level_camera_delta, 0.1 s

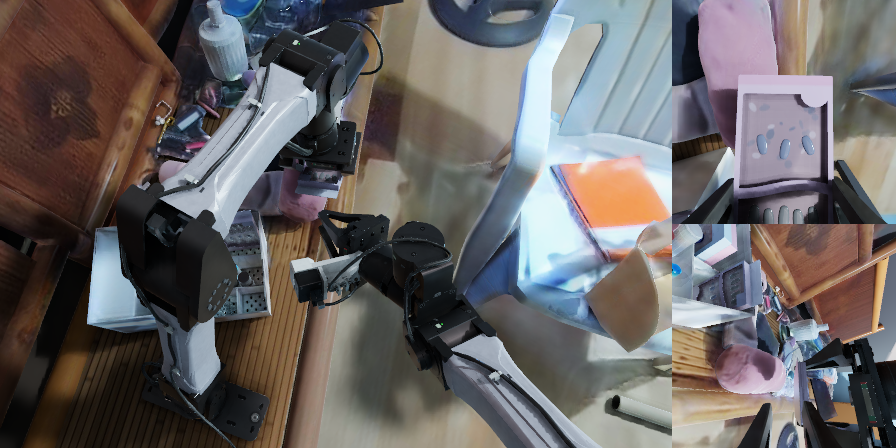R -13 606 258, -67 31 67, 3 -89 45, 23. L -20 630 368, 6 100 7, 99 -5 -16, 66. Camera 803, 0 92 39, 100 0 0

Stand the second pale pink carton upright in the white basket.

R498493509503504502499 L490492499503499506497
